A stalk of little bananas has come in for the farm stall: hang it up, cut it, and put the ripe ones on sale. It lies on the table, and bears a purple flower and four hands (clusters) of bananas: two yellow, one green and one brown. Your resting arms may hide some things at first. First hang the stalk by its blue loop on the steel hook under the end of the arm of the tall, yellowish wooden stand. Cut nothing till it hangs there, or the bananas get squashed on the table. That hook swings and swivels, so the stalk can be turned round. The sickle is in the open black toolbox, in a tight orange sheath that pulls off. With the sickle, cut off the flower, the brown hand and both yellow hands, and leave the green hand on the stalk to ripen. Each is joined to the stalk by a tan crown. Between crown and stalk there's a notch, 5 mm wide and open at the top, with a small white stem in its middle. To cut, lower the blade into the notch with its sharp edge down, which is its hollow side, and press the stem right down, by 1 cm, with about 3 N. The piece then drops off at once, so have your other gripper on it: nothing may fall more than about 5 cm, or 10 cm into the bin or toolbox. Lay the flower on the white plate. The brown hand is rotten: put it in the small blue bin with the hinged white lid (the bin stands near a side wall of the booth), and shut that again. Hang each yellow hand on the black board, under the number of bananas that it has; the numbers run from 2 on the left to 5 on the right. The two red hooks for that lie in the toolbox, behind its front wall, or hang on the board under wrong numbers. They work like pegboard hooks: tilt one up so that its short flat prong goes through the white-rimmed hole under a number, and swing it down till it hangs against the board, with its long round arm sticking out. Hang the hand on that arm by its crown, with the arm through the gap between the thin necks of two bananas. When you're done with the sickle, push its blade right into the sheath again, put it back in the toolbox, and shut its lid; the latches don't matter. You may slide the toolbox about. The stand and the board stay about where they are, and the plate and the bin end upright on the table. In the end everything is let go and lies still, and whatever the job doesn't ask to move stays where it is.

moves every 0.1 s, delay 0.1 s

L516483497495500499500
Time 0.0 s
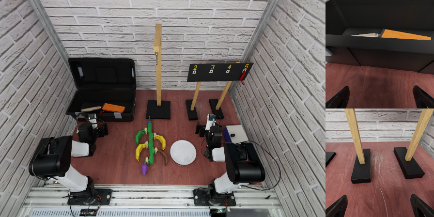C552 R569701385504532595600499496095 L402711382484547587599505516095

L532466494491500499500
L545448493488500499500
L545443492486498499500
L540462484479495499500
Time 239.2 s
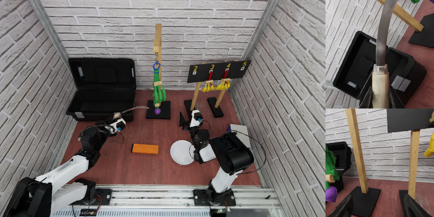C552 R534676385473485595596509528076 L438674374524510597548585479022

R474514500496502497500
R464514499496501496500
R472510500497501497500
R475510500497502497495
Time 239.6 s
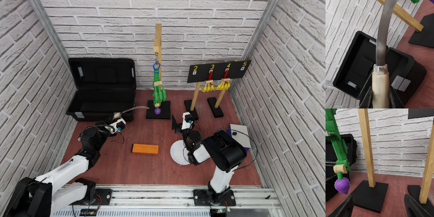C552 R523681383470490595595507530076 L438674374524510597548585479022

R474512500496502496495
R467514499496501495500
R471512499496501495500
R478512500497502496495
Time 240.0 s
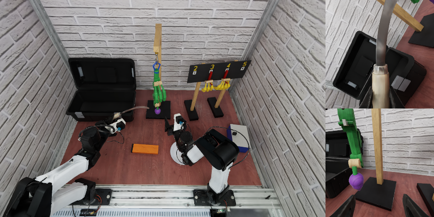C552 R513684382468493595594505532071 L438674374524510597548585479022

R482511500497502496495
R483511499497502496500
R484508499498501497500
R487506500498502497500
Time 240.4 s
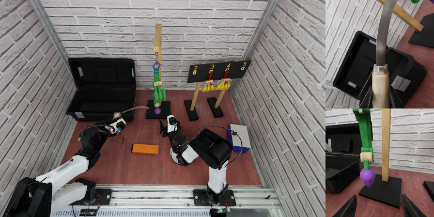C552 R506687381467496594594503533067 L438674374524510597548585479022

R490506501498502497500
R491506501498502497500
R492506501499501498500
R492506500
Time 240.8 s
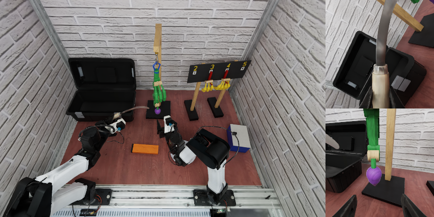C552 R502688380467498595595501533067 L438674374524510597548585479022

R491505500499501498500
R493501500
R496500501
R499502501
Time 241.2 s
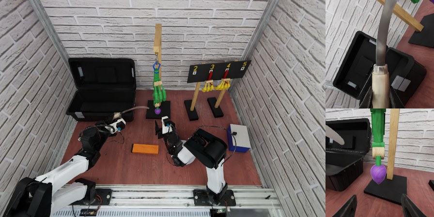C552 R500689380467498594594501533067 L438674374524510597548585479022

R499502502
R499502501
R499501501
R499502501
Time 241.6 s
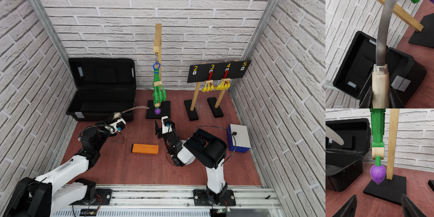C552 R500689380468498595595500532067 L438674374524510597548585479022

R499502501
hold
hold
hold
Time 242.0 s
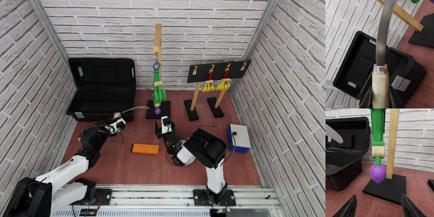C552 R500690380468499595595500532067 L438674374524510597548585479022

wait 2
R497499506501500500500 L502501505503501500490
R494500511502501501500 L503503510505502499490
R492500516504502501500 L505505513507502498490
R493501517504503501500 L505502513510503497490
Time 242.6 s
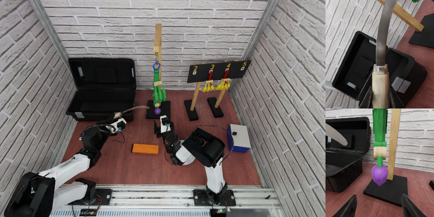C552 R498690382468499595595499532067 L439676375525510596548585479022

R496497521504502502500 L518493513510503497490
R497492525504502502500 L530486513510502497490
R497490527503501502500 L539481513509501498490
R496493527 L541478517508499498490
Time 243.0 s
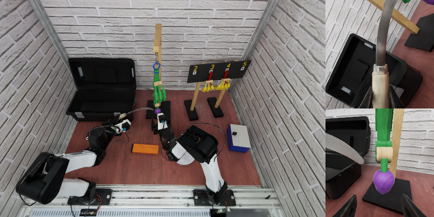C552 R495690389471496596596499529067 L446681379529508595547586479022

R495500522 L536479520507496498490
R495504517 L530485519505495498490
R497506511498498498500 L519490515504495498490
R499505506 L514493515503495499490
